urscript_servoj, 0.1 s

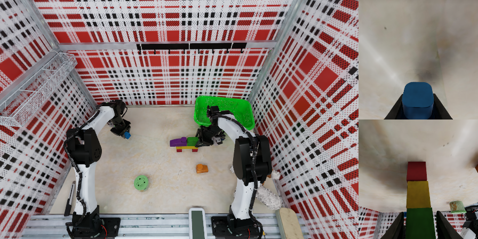R joints 8 114 89 -61 -31 99, 374 -164 94, -1 53 -85, -100 0 1, 42. L joints -3 135 119 -72 1 -64, 465 274 42, 1 -1 -100, 87 -48 2, 31. Camera -52 -69 805, 64 0 -77, -1 -100 -1
servoj([0.1423, 1.9811, 1.5498, -1.0624, -0.5453, 1.7295]) # right
rq_move(141) # right
servoj([-0.0555, 2.3591, 2.0788, -1.2627, 0.0167, -1.1238]) # left
rq_move(169) # left

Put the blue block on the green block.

servoj([0.1422, 1.9170, 1.5601, -1.0743, -0.5529, 1.7297]) # right
rq_move(127) # right
servoj([-0.0559, 2.3383, 2.0958, -1.2782, 0.0144, -1.1244]) # left
rq_move(255) # left
